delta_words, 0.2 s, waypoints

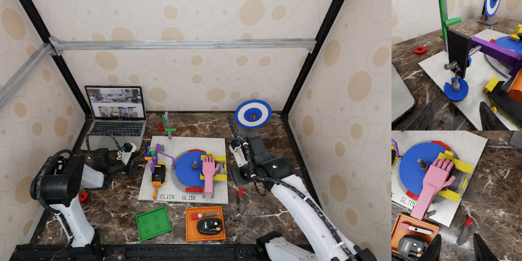R 156 682 374, -18 88 44, 93 1 36, 42. L -256 825 529, 70 35 63, 67 -1 -74, 60. Camera 879, 0 76 65, 100 0 0

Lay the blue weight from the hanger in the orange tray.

R left 2 up 4 away 3 tipaway 2 ccw 1 open 1 L right 14 down 5 away 16 cw 1 close 1
